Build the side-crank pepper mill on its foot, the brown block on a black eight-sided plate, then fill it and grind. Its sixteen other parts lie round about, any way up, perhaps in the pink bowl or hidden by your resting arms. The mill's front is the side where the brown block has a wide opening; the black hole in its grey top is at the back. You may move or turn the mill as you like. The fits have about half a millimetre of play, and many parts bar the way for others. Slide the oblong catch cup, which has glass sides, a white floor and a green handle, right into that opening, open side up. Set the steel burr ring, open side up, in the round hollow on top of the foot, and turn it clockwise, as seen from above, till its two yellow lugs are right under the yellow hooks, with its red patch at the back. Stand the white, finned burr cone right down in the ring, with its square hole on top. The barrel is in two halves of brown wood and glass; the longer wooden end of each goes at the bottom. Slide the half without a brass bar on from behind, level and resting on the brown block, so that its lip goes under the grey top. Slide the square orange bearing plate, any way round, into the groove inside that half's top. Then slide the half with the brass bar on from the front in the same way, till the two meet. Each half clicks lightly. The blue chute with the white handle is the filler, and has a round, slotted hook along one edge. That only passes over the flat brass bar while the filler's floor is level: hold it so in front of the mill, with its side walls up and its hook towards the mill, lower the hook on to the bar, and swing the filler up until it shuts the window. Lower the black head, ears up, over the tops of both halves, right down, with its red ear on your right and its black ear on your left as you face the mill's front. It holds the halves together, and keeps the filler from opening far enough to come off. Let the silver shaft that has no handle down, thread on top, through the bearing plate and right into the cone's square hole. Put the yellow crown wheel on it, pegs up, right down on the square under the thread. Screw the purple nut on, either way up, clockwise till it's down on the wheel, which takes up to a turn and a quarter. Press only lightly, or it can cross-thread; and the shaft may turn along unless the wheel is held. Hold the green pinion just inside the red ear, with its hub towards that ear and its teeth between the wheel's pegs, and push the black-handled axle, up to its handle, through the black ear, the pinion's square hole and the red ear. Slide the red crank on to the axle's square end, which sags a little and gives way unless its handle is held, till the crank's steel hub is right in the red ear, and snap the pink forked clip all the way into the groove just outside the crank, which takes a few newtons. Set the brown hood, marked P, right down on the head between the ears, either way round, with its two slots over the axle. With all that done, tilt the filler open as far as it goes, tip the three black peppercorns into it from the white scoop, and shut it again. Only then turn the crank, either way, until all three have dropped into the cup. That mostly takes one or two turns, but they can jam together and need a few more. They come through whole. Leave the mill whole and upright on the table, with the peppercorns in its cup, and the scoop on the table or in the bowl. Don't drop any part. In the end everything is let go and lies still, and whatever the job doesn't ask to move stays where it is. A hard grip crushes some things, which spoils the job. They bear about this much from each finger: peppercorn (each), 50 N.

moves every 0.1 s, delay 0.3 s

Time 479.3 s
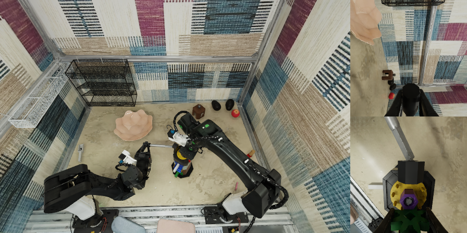C551 R509675341477596517553497585042 L463677356508495600503400495020

R503502497
R503502496
R503502496
R503502497
R503502497
R503502497
R502502497
R502502497
R502502497
R501502498
R501502498
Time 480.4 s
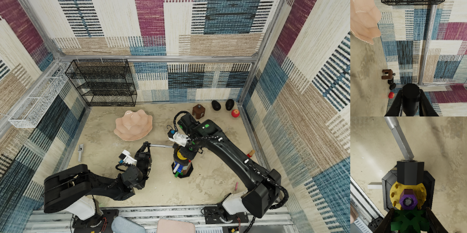C551 R510675341478596517553497585042 L463677356509495599503400495020

R501501498
R501501498
R501501498
R501501498
R501501499
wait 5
R502501498
R503501498
R503500498
R502499499
R501498499
R501498499
R501498499
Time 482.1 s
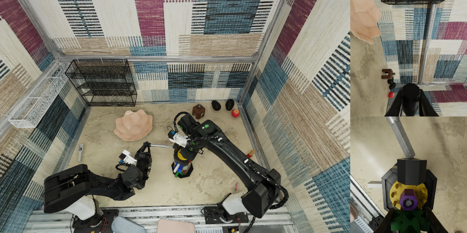C551 R511676340479596516553498584042 L463677356509495599503400494020

R501498499
R501498499
R501498499
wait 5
L502500502500502500490
